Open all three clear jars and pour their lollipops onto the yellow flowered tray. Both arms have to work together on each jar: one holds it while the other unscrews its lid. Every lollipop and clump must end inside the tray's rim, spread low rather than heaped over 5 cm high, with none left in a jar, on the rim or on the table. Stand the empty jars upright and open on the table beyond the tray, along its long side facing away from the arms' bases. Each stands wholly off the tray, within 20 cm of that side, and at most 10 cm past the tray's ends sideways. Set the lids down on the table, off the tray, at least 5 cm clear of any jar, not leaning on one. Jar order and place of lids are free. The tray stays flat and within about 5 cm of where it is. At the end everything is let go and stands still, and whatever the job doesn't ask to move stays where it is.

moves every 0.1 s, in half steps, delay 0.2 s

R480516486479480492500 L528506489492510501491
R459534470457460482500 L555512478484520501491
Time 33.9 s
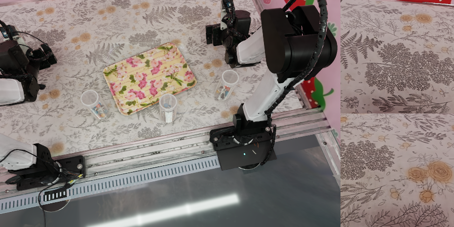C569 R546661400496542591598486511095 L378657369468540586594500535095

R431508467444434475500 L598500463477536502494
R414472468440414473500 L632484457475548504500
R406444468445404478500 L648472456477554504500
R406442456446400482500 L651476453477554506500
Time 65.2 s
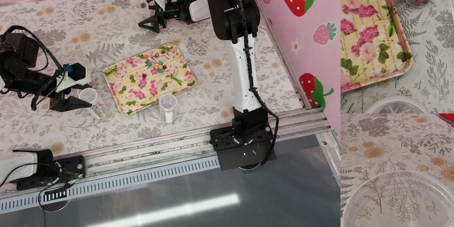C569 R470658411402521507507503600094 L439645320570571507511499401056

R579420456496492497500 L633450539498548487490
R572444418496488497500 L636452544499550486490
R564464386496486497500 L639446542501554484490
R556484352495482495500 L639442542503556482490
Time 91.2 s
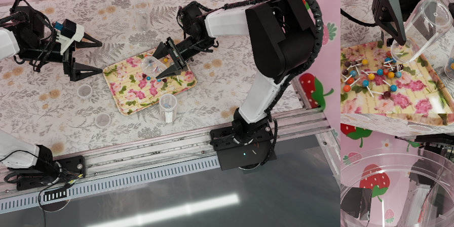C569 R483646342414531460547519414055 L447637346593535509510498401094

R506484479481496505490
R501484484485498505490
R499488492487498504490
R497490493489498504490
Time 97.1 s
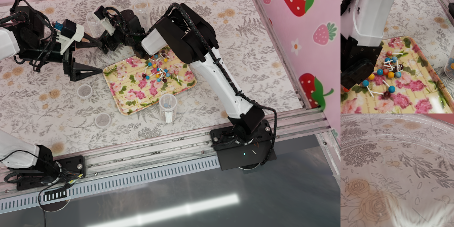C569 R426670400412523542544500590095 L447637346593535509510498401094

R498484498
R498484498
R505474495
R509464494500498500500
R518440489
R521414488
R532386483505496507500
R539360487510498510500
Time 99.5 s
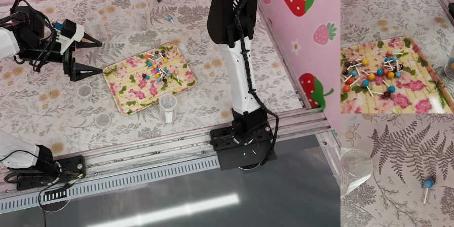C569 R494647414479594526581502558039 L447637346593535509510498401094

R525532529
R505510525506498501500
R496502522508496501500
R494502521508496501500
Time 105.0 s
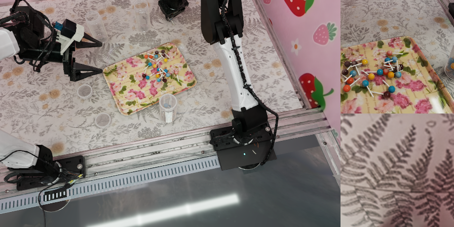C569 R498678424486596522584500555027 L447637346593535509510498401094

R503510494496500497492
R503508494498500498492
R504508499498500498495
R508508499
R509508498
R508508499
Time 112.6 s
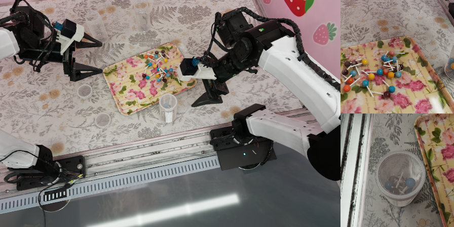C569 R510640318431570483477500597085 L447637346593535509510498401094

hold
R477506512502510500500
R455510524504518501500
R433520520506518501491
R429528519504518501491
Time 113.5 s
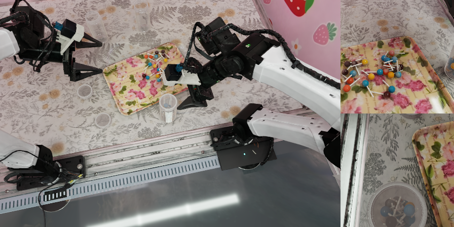C569 R499643317429569485479499598077 L447637346593535509510498401094

R481528503503504496500
R486526499503502496500
R488522500503500496500
R490522500
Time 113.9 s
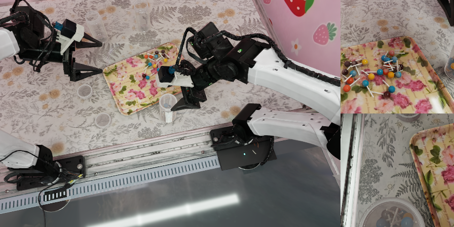C569 R496646316429569486480500598077 L447637346593535509510498401094

R490522500503500494500
R490524498503500494500
R489520502
R493516505
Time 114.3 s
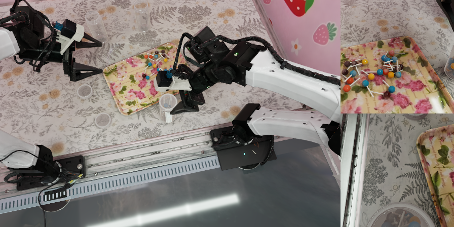C569 R495648314430570483478502598077 L447637346593535509510498401094

R495512507505504497500
R494510509504504499500
R494510509504502499500
R494510509
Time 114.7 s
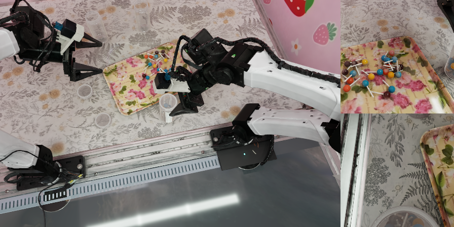C569 R495649314431570483477502597077 L447637346593535509510498401094

R497510508
R499506504
hold
hold
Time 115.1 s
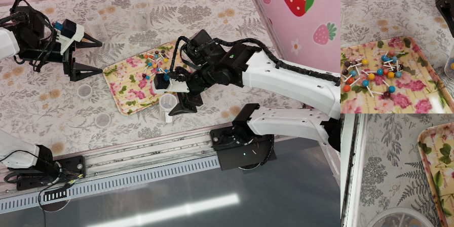C569 R494650315431571484478501598077 L447637346593535509510498401094

hold
hold
hold
R500500500500500500464 L498502500502496498500
R500500500500500500464 L498504498505494497500
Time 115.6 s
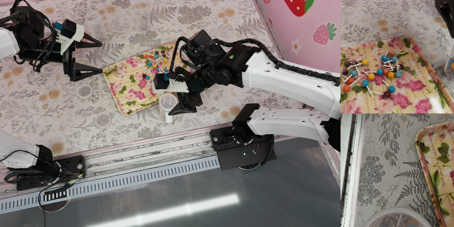C569 R494651315431571485478500598077 L447637346593535509510498401094

R500500498500500500480 L496508487505490497500
R500500498500500498486 L493500480507488495500
R505498497498502498486 L492496478509486496500
R509498494495502495486 L492498478509484496500
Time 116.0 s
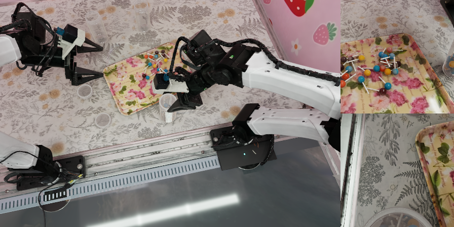C569 R494651315431571485478500598056 L447640344593534510513496401094

R503460505495510495490 L492502478509484496500
R495422513495520495490 L490504478509484496500
R450402548494550509490 L489504482509482496500
R406402578496578524490 L489504482509482496500
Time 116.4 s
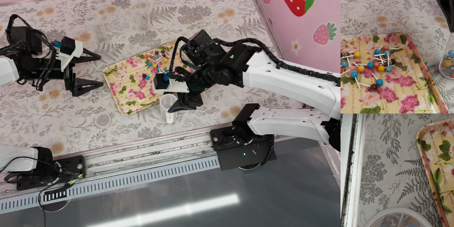C569 R495649315433572485481502598056 L446642337593532517519496402094

R384436588491598529490 L489506482509484498500
R372452600488610532490 L489506484509484498500
R368460600490612531490 L489508482509482498500
R370460598492612531490 L488510477506482499500
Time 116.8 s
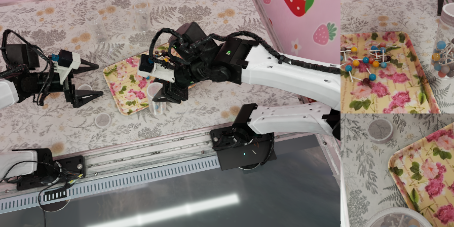C569 R484642321430571504510505599056 L445645331593529523525496403094

R382456576497584528490 L489508482506484499500
R396454556502558525490 L490506490506488501500
R433452543504536521490 L492504499506492501500
R458452531507522520490 L493500505506494503500
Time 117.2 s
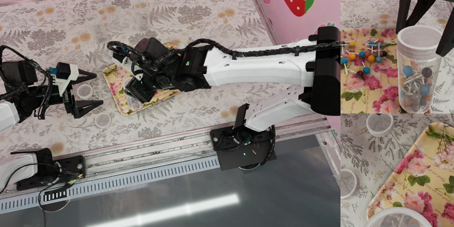C569 R466645328435571528549510586056 L444647325592528529531496405094

R477456524507514518490 L494498509506494503500
R480460521507510516490 L494496509508494503500
R479460516508506514490 L494498509506494503500
R479462516506506513490 L494498509506496503500
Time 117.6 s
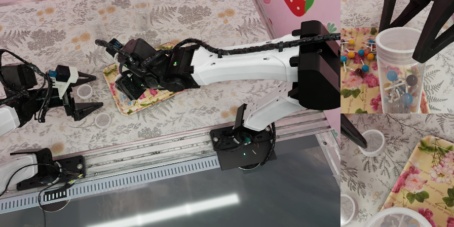C569 R462644330437569535558512581056 L444647324591527530532495406094

R481464513506504511490 L496500509506496503500
R486474510504502509490 L497500508
R493490505 L499500504
hold
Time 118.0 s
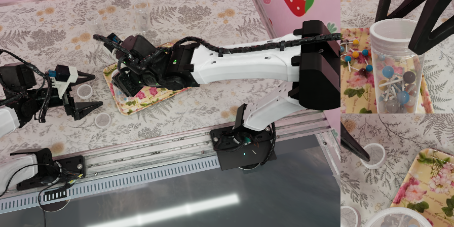C569 R460640332434565538559513580056 L443647325591528532534497406094

hold
hold
hold
L511494518506496499496
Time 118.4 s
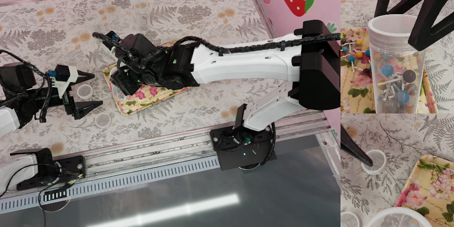C569 R459639332433564539559513580056 L443647326590528533535499406094

L521490539513490498500
L544494549515490497500
L556498551515490495500
L548494548513490494500
L536496537511492496487
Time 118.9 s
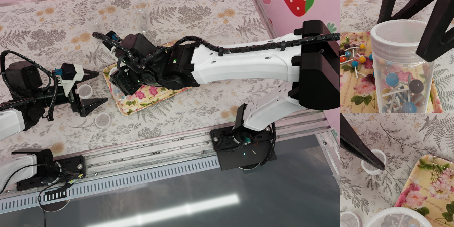C569 R459639332433564539559513580056 L448649328590527535536501407091

L527496527509494498487
L528508515504500501493
L525512509500502500500
L519512506
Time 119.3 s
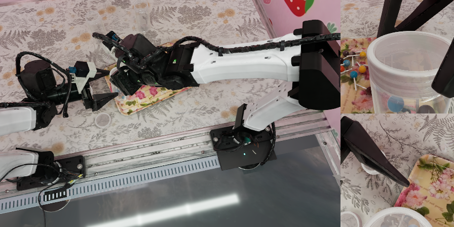C569 R459639332434564539559513580056 L454650332590525537537502407079

L517508505500502500500
L517508505
L518510503498502502500
L516512503
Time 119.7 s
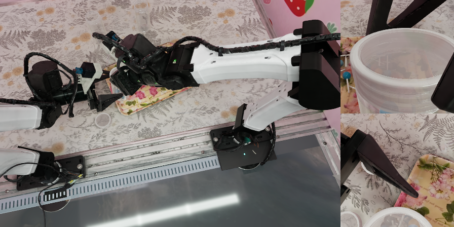C569 R459639332434564539559513580056 L457652332590526535536501407079

L513508505500502502500
L509504506
L507502505
L507498507
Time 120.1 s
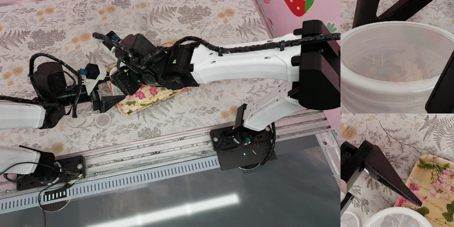C569 R459639332434564539559513580056 L459655331590528533535499406079

L507498507
L505498507
L505498507
L505496507
L505494507
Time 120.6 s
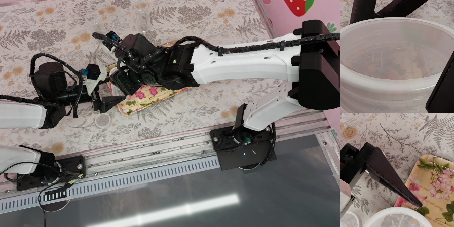C569 R459639332434564539559513580056 L459655331590528533535499406079

L503494507
L502496502
hold
hold
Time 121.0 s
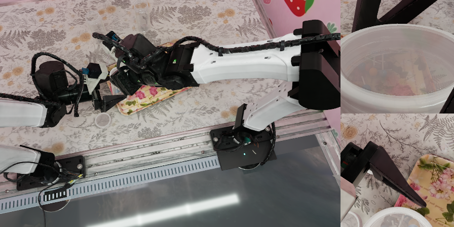C569 R459639332433564538559513580056 L460654332590528533535500406079

hold
L500500500500500500462
L500500500500500500462
L500500500500500500480
L498500502500500500487
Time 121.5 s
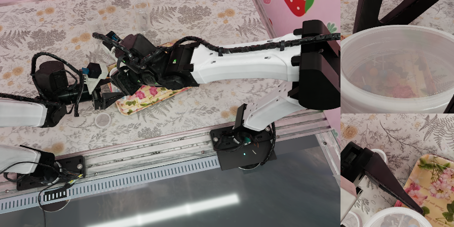C569 R459639332434564539559513580056 L460654332590527533534500406058

L498500502500500500487
L498500502500500500487
R499500496500498500490 L500500498
R497500495500496500490 L501502496
R494498489504478501490 L501504492498508500490
R489496482508462501490 L500504488498514500490
R491498474512440502490 L503506484496522499490
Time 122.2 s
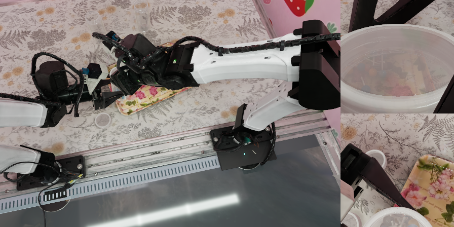C569 R459639333433564539559513580056 L460654332590527533534500406054

R494500464516420503490 L504506476496532499490
R499500461520412504490 L507508473496536499490
R500498457521410506490 L505508471496538499490
R504500458519410506490 L504508468496538497490
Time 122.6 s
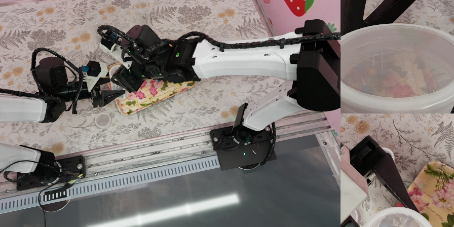C569 R459639334427563526541510590056 L459655333592528528529500404054

R506502458517410505490 L502508466494536497490
R506506458516412503490 L500510465492534497490
R507504461514414503490 L498506469492532497490
R511502463514416503490 L499502471494534497490
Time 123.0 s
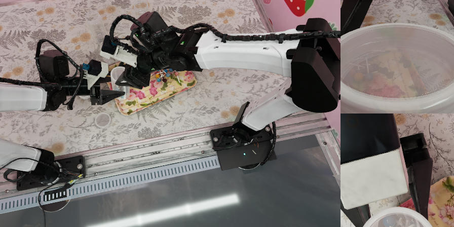C569 R459639332421561502505502600056 L460655332595528514515501401054

R515502462512418500490 L498500469492534497490
R517504461510418500490 L498500465493532495490
R521504461507418497490 L497498461491532494490
R520502467507422497490 L497496461491532492490
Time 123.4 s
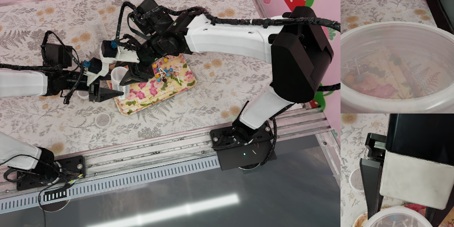C569 R460639332425563480469493595056 L460655332595530502502502400054

R520500469507424497490 L498492467489530492490
R512498478502442498490 L500488478492524490490
R503494482496458499490 L503488486492516490490
R503486482494474501490 L503486484490510490490
